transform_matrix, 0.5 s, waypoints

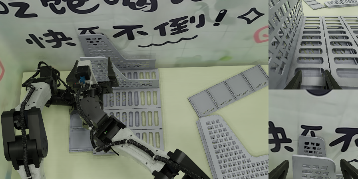R 452 77 265, 100 -1 2, -2 -99 14, 93. L 420 101 25, 1 -90 -43, -100 -1 0, 40. Camera 56 -22 1050, 36 -2 -93, -5 -100 0
right matrix: -0.013 -0.015 1.000 0.452 0.137 -0.991 -0.014 0.077 0.991 0.137 0.015 0.265; gripper: 0.093
left matrix: 0.000 -1.000 0.007 0.420 -0.434 -0.006 -0.901 0.101 0.901 -0.003 -0.434 0.025; gripper: 0.040

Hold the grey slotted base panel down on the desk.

right matrix: 0.097 0.011 0.995 0.422 0.171 -0.985 -0.006 0.051 0.980 0.171 -0.097 0.248; gripper: 0.094
left matrix: -0.051 -0.998 0.025 0.398 -0.451 0.001 -0.892 0.103 0.891 -0.056 -0.451 0.051
